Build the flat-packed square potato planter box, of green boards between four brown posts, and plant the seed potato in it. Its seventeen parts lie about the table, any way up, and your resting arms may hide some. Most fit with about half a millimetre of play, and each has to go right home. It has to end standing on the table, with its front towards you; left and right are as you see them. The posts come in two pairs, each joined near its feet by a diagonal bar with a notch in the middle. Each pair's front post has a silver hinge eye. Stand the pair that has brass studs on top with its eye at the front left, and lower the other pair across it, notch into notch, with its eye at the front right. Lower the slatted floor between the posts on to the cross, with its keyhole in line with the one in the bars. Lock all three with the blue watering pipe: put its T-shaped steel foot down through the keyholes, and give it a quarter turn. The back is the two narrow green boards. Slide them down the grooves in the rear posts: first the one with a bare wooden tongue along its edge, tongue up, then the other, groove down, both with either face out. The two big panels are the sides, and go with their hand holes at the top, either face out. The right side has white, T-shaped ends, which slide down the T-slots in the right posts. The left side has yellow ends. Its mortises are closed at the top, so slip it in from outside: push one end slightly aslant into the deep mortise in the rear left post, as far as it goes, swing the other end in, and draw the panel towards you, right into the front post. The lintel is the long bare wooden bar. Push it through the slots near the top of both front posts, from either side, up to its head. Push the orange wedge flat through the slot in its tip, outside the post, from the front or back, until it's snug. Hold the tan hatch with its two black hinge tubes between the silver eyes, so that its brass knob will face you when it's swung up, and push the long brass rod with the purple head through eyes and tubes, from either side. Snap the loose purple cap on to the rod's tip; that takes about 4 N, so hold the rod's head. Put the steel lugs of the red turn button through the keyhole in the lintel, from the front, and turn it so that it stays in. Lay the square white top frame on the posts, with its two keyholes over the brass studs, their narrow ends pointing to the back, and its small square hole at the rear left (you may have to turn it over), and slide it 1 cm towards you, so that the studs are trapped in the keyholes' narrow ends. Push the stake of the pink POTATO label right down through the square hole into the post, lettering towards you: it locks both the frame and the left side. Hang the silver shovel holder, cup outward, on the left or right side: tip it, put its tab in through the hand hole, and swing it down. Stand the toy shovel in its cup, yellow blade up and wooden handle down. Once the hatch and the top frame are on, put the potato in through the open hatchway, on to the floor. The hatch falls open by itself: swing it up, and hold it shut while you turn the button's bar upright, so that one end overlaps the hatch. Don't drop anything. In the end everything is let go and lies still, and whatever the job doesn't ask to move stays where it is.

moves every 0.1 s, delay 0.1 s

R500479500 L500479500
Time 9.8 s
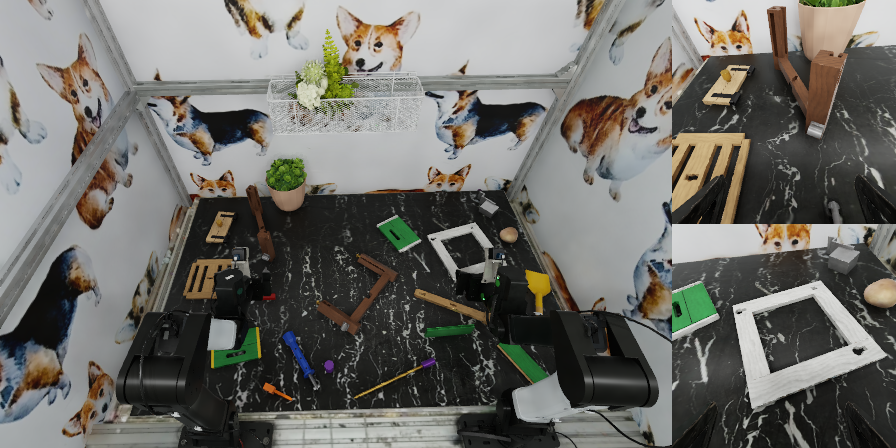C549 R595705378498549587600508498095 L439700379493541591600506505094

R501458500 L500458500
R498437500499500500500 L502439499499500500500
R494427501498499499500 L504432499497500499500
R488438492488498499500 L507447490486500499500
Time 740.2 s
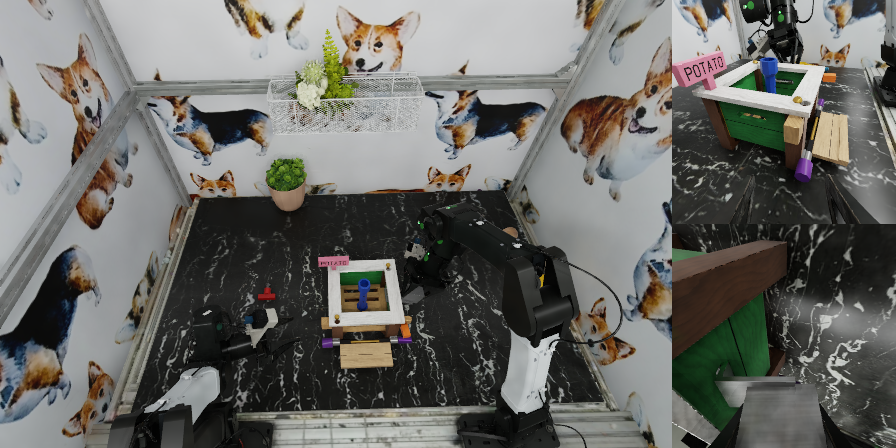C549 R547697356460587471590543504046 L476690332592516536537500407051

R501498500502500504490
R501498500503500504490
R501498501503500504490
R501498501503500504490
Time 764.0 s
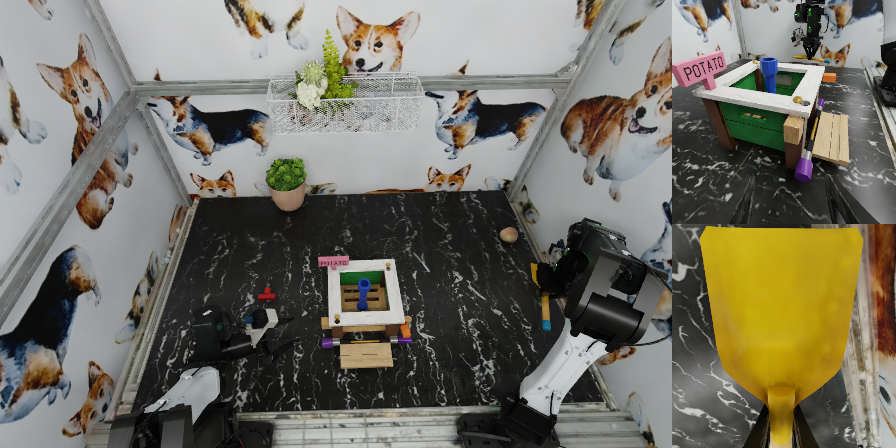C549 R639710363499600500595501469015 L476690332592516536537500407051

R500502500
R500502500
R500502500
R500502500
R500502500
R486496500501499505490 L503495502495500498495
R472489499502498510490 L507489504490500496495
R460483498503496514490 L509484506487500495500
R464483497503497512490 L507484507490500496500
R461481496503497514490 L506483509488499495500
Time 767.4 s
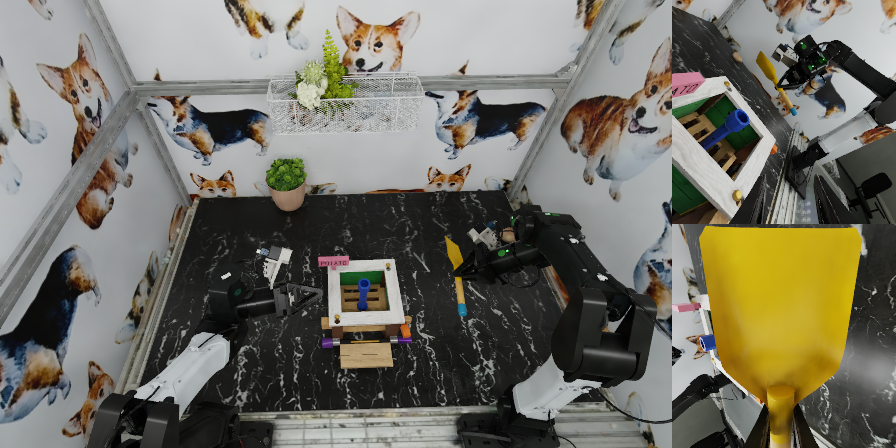C549 R570678359428569509569572498015 L492663342597507523519419444035

R463475500503499518490 L507479511489498494500
R456473499504498520490 L509474512488499493500
R465477499503498517490 L507477510492498494500
R466475501503499518490 L507479510491498493500
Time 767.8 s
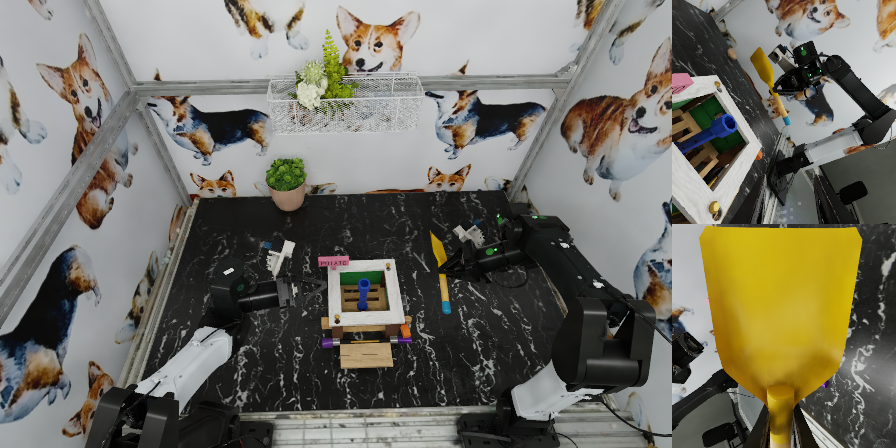C549 R559673358420560509560580502015 L494659344597504523514412455035

R464473502504499519490 L507479510490498493500
R457471500505497521490 L509475511488498492500
R466474500504497517490 L507477510492498494500
R467471502505498518490 L507476510491498493500
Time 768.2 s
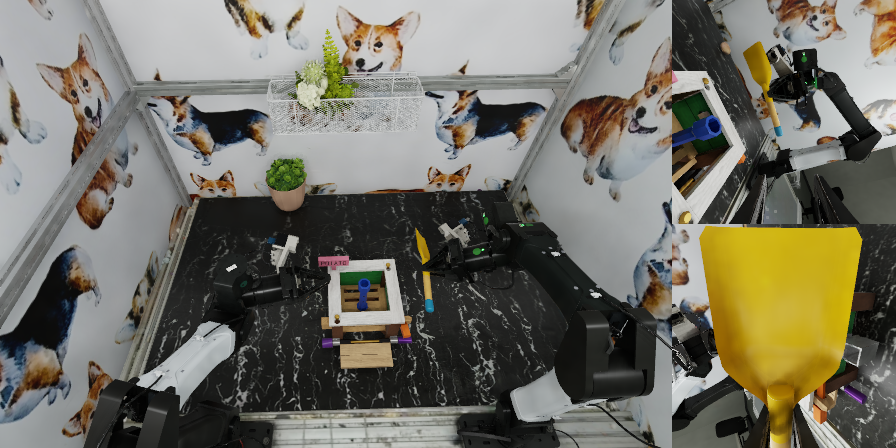C549 R549669358413549508549587505015 L496655345597502522509406467035

R465470503505498519490 L507476511489498493500
R459469500505496520490 L509475512488498492500
R455464501507495521490 L507478510492498494500
R456462503507495521490 L503484507496498495500
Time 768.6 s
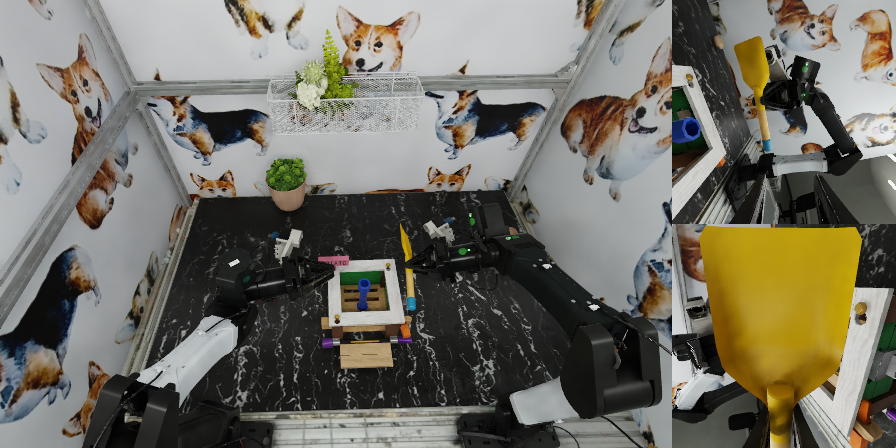C549 R538664357407537507538592507015 L499650347598499522504402479035

R466466503507496518490 L501489506500498497500
R466463503508496519490 L501491505502498498500
R467463502509496519490 L500492505503498498500
R468465500508496517490 L500492505503498498500
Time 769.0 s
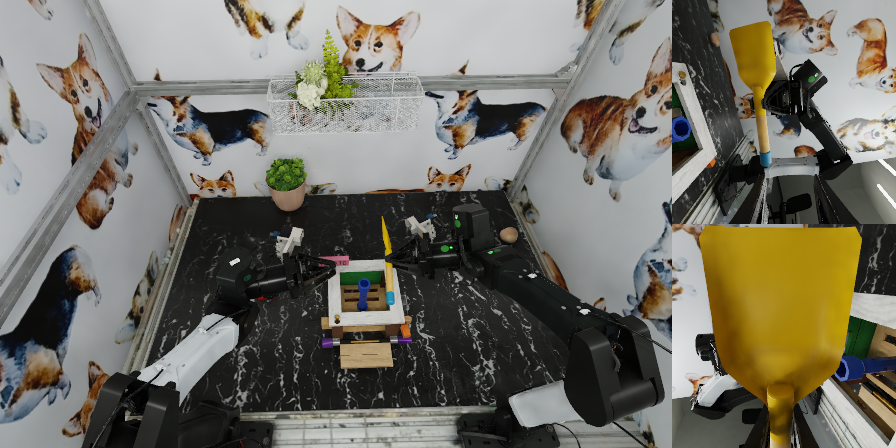C549 R526659357403523505523597510015 L499649348597498523502401483035

R471467501508496516490 L501492504503499499500
R476473504507498514490 L501494503
R480481505506499512490 L500495501
R483486504505500510490
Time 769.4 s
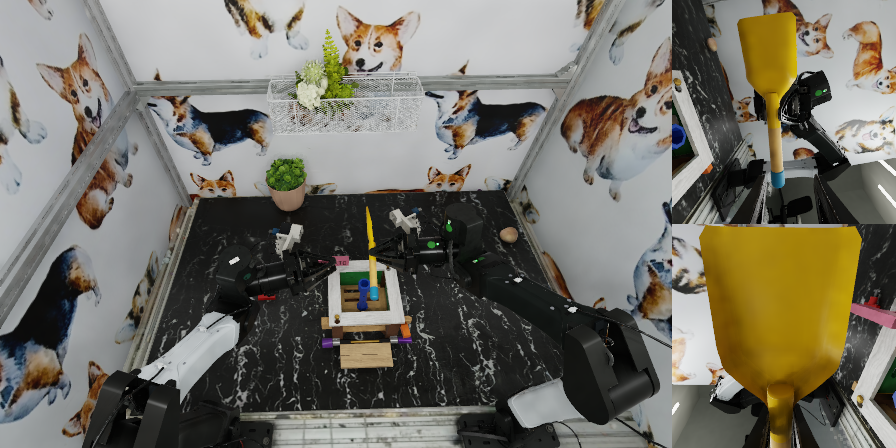C549 R517651356400510502510598515015 L499647349597497524501402481035

R486487504505500508490
R489488503505500507490
R490491503504500506490
R491491503504500506490
